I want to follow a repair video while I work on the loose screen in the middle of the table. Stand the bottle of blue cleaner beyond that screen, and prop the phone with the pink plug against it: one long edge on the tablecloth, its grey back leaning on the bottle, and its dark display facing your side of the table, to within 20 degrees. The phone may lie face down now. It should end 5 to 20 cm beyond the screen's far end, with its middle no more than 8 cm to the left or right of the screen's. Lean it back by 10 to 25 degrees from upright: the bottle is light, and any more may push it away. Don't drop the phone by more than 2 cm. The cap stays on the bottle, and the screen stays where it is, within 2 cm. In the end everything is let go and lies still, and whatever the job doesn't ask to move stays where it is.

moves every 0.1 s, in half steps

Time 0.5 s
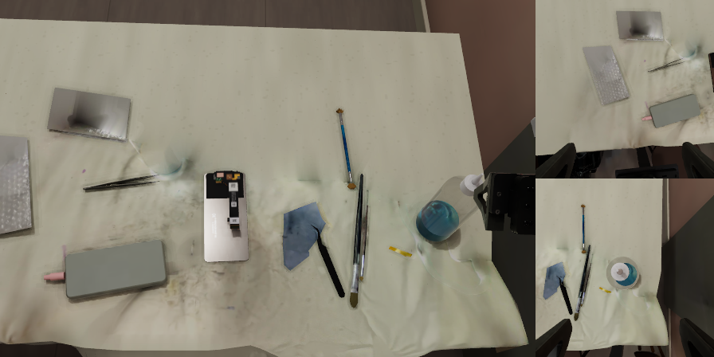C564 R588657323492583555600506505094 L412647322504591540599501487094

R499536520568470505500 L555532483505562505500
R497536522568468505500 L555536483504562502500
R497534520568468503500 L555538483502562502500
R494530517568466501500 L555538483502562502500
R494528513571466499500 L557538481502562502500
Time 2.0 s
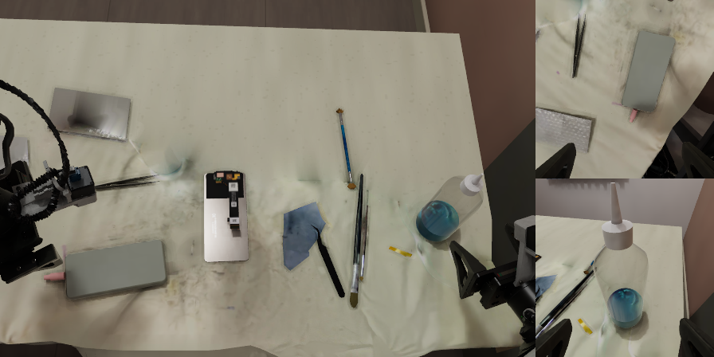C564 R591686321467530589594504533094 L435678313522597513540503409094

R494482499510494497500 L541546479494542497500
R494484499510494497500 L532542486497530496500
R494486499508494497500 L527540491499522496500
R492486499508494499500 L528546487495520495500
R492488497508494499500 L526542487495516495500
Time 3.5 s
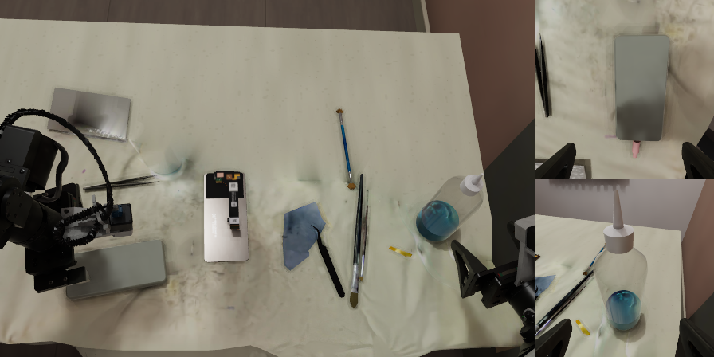C564 R591686321467529590594502534094 L442694313523597509522504402094

R492490497506496501500 L510506483492502497500
R492490497506496503500 L508506481492502497500
R492490497506496503500 L509506479490502497500
R492490497506496503500 L509506479490502497500
R492490497506496501500 L509506479490502497500
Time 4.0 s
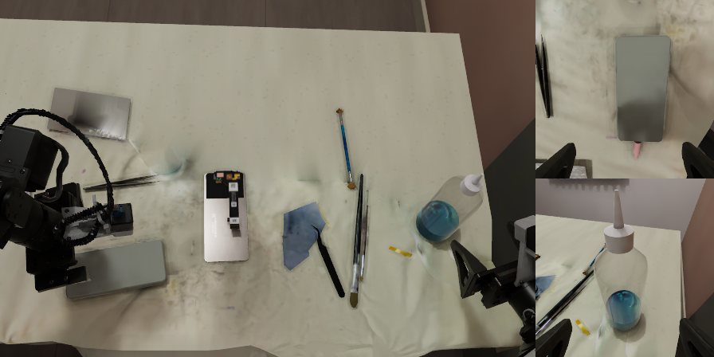C564 R591686321467529590594502534094 L442694313523597510521505402094

R492490497506496501500 L509506479490502497500
R494490499506496501500 L509506479490502497500
R496490499504496501500 L509506479490502497500
R496492499504496502500 L509506479490502497500
R496492499 L507504481490502497500
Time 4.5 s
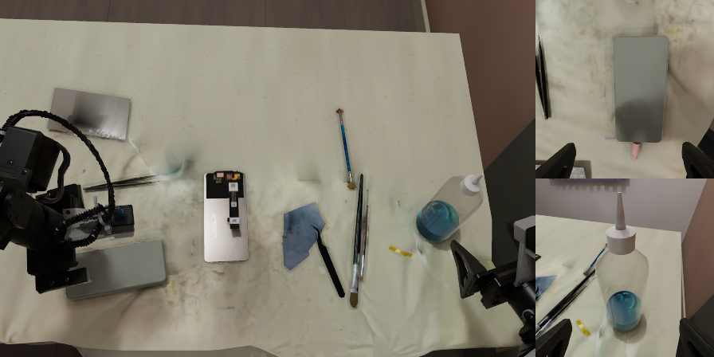C564 R590685321467528590594501535094 L443695313523597509521504402094

R496492499 L506502483492500497500
R496492499 L504500484492500497500
R496492499 L504500484494500497500
R496494499 L504500486494500497500
R498494500 L504500486494500497500
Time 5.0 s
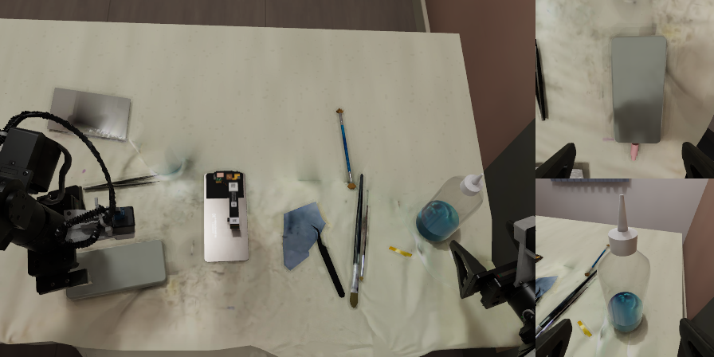C564 R590685321466527590594501535094 L443695312524597508520503402094

R498494500 L504498486494500497500
R498494500 L504498486494500497500
R498494500 L504498486494500497500
R498494500 L504498486494500497500
R498494500 L504498486494500497500
R498496500 L504498488
R500496500 L503498492
L501498494
hold
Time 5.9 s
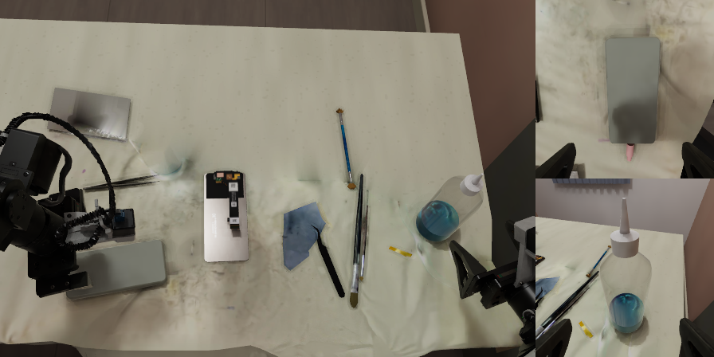C564 R590685321465526590593502536094 L443695311525597506520501402094

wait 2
R493506521 L507528495
R484514542 L513554490
R486516545 L515554494
R492520549501506496500 L516550514506498499500
R502512551503512492500 L517544528512498498500
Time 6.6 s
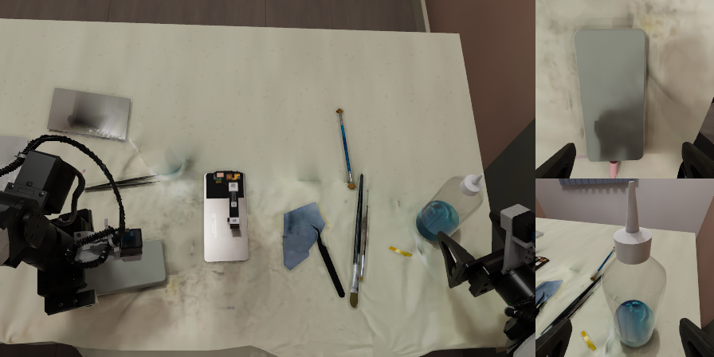C564 R586688326460527588591506540094 L445704306524597501520496402094

R502506549505512491500 L517542528512498498500
R504504545505512493500 L515536526510498497500
R509504539505512493500 L512526532512498498500
R506504535505512493500 L510522530510498497500
R507498525505510493500 L509516525510498499500
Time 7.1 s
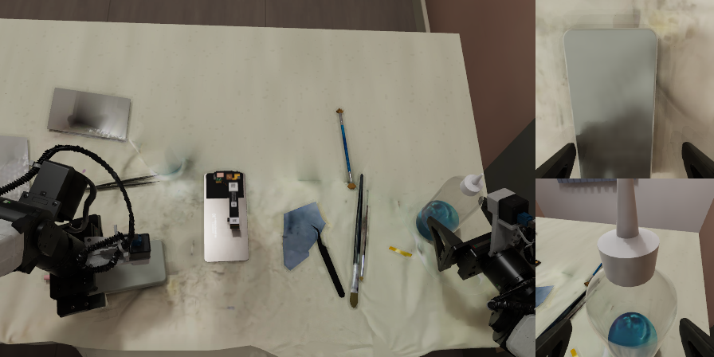C564 R584690333461527588592505539094 L447710307524597502520497402094

R507496523505510493500 L509514523508500499500
R505500521503510492500 L507514521508500499500
R501504522503508494500 L506516519508498499500
R503504525503508494500 L504512517506498499500
R505502525503508494500 L504508515506500499500
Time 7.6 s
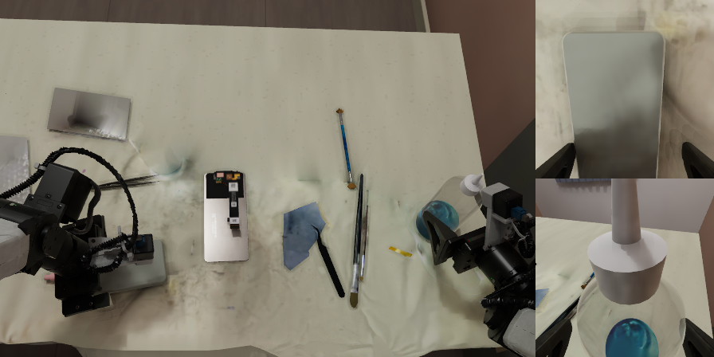C564 R583691335461528588592505539094 L448712308525597503520498402094

R505496521505508493500 L504504517
R508492517505508493500 L504502517506500499500
R510490515505508493500 L504502515506500499500
R510492513505508493500 L504502515506500499500
R508492513505508495500 L502502514506500499500
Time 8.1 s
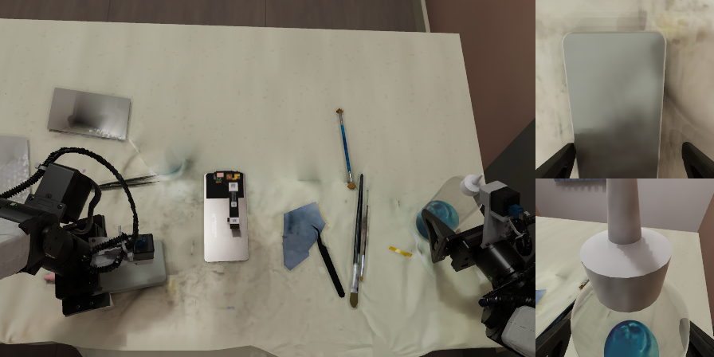C564 R583692336462528588592505538094 L448713308525597503520498402094

R508492513505506495500 L502502514
R506494513505506495500 L502502514
R507494511503506494500 L502504514
R507494511503506494500 L502504514
R507494511503506494500 L502502512
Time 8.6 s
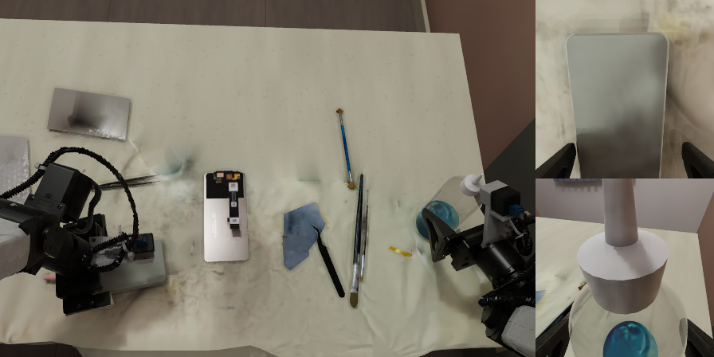C564 R583692336462527589592504538094 L448713308525597504520499402094

R507494511503506494500 L503502510
R507494511503506494500 L501502510
R507492511503506494500 L501502510
R507492511503506494500 L501502510
R507492511505506495500 L501502508
R507492509505506495500 L501502510
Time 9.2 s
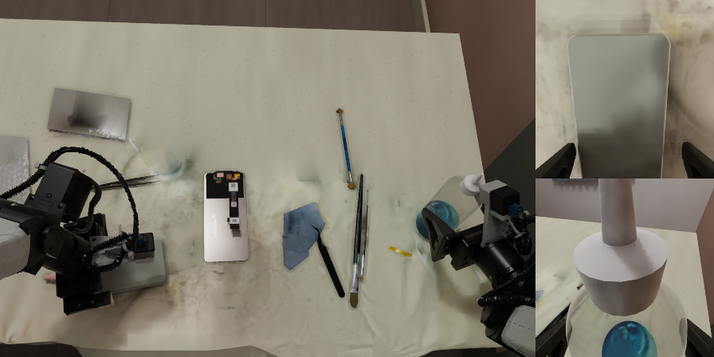C564 R583692336463528589593504537094 L448713309525597505520499402094

R505492509505504495500 L501502508
R505494509502504496500 L501502506
R505494509502504496500 L501502506
R505494509502504496500 L501502506
R505494509502504496500 L501502506
R505494509502504496500 L501502506
R505494509502504496500 L501502506
R505492507504504497500 L501500506
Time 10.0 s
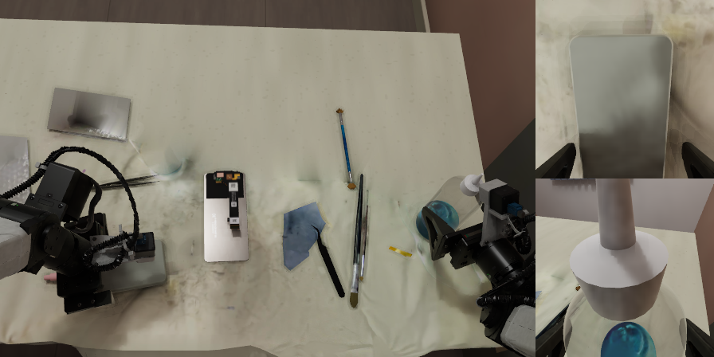C564 R583692337464528589593503536094 L448713309525597505520500402094

R505492507 L499500504
R503492504
R502496502
hold
hold
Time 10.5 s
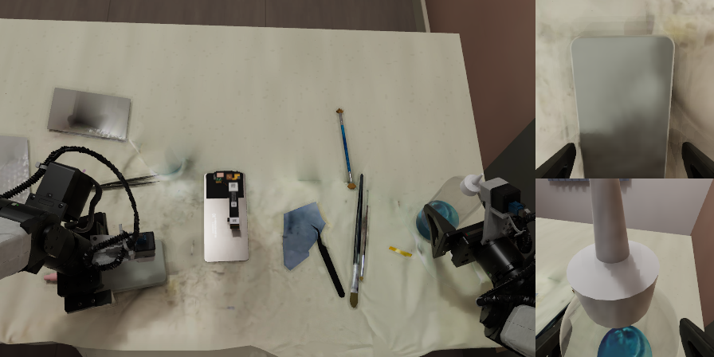C564 R584691337466527590594502535094 L448713309525597505520500402094

R500500500500500498462 L500500502502500500469
R500500500500500500462 L500500502500500500469
R500500500500500500480 L500500502500500502483
R500500500500498500494 L498500500500500502490
R500500500500500500494 L498500500500500502490
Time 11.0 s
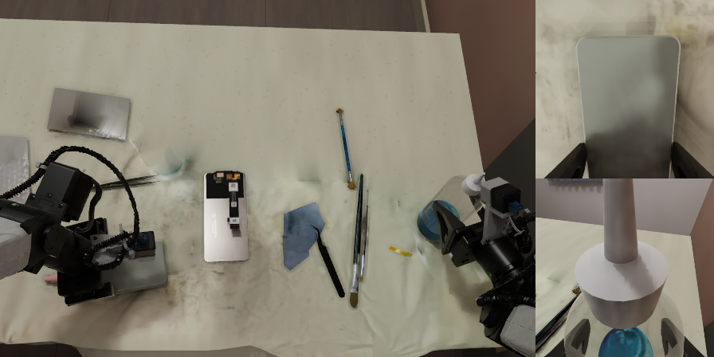C564 R584691338466527590594502535062 L448713310526596506520501402073

R498500500500498500495 L498500500500500502490
R498466500500498500505 L498468500
R498434502 L498438500
R469410518500492500500 L502396502
R439410535498484500500 L507362509502498498490
R418460540489482505500 L520366515503494494490
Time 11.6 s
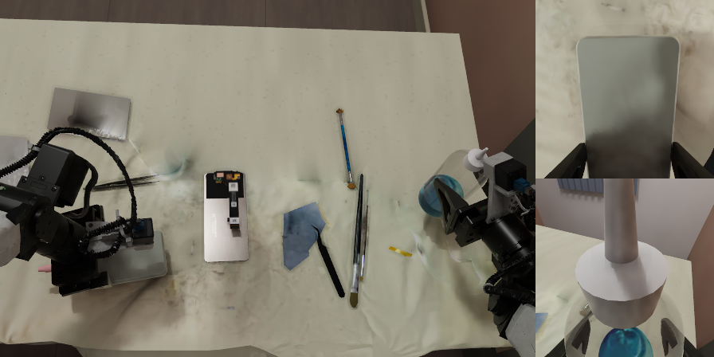C564 R578675342460522589591496542062 L449700312526596507521501402073

R422498538483484506500 L528386506495490493490
R432514542485488506500 L537408497489488493490
R461510533490496503500 L527434491489490493490
R461494537498496502500 L538440501489488489490
R454482545504492501500 L547444508488484486490
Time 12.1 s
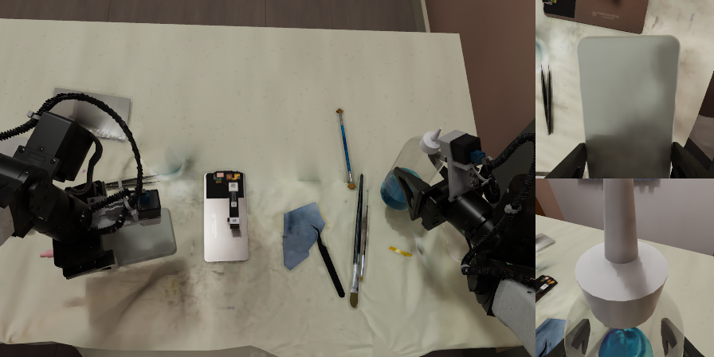C564 R564679348450530581586504551062 L454687314528596506526498403073

R437478554506486499500 L564436520488482482490
R458474545510492499500 L552446517492486483490
R458470545512492500500 L547450514494486483490
R451468550514490500500 L543452512492486485490
R432470560512484500500 L552446517492486483490
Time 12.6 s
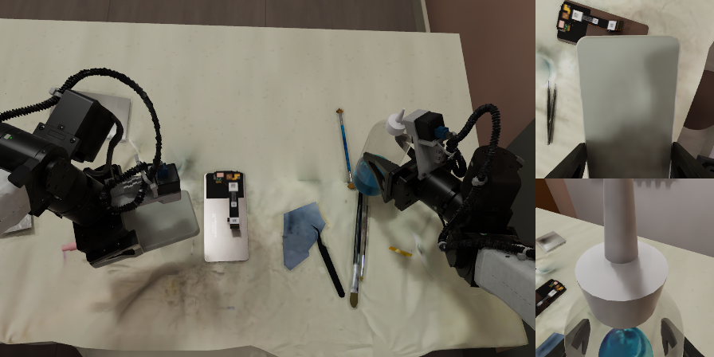C564 R552680355443532575580505559062 L463681317535594503533491406073

R452468544514490500500 L542452516496490485490
R454470545514490502500 L537456511496490485490
R448470548512490502500 L533460508496492487490
R430472560512484502500 L537456513498492488490
R448470544512488502500 L531460512500494488490
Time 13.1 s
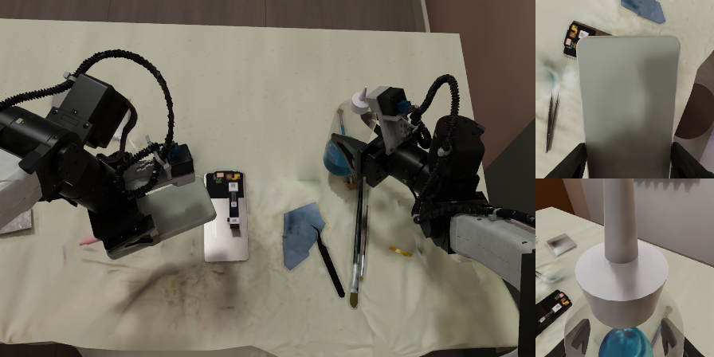C564 R539680363435531569574504567062 L468677319539592503538487408073

R450474542510488501500 L521466507499496490490
R446476543510488501500 L514474504501498492490
R428478555508484501500 L514476504501500494490
R447484538506488501500 L513476506503500492490
R449488536504486501500 L513474506503500492490
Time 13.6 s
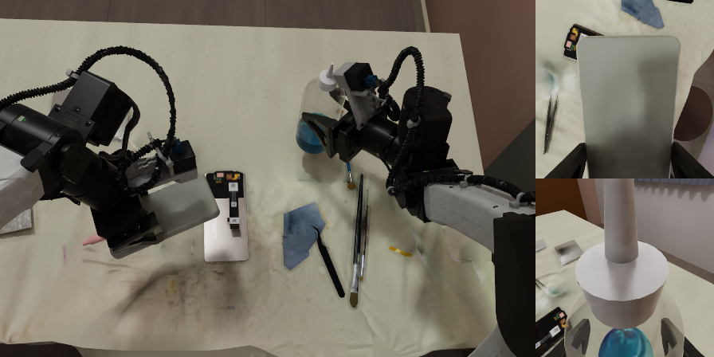C564 R528677371429529564568502574062 L469676319539592503539486409073

R445494537502486500500 L513474506503500492490
R427496549502480500500 L513474506503500492490
R442498529500484500500 L513474506503500492490
R442500527500482500500 L513474506503502492490
R438500528498480500500 L513474506503502492490
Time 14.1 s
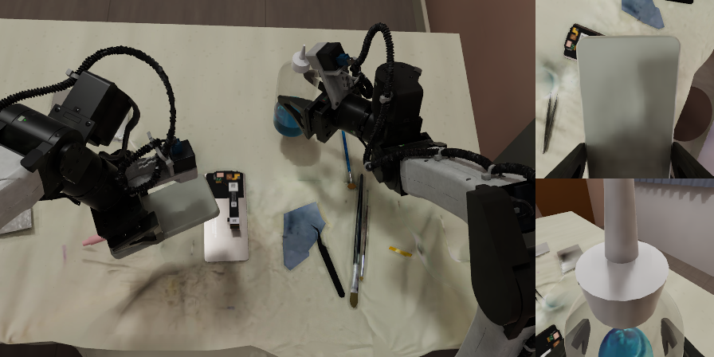C564 R517677379425528560563502578062 L469676319539592502540485409073

R422498540500476500500 L513474506503502492490
R441500523498480500500 L511474505503502492490
R439504518498478500500 L511474505505502493490
R436504524498476500500 L511478505505502495490
R423504536500474500500 L508482503
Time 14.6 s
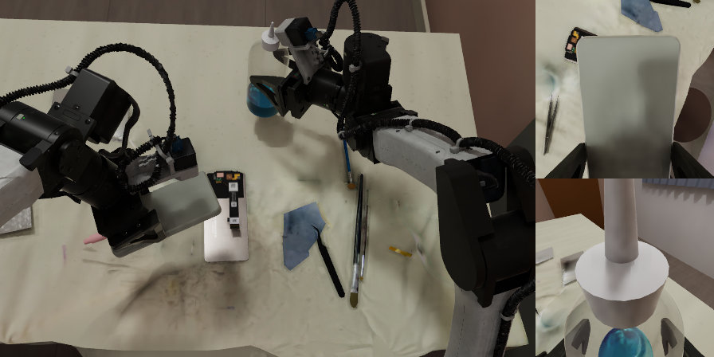C564 R505676388419527552555502583062 L470675320540591503539485409073

R439506518500478498500 L508482503
R442522513498478498500 L508482503
R444534515498476498500 L508482503
R440536525498478498500 L508482503
R454548512498480498500 L506484503
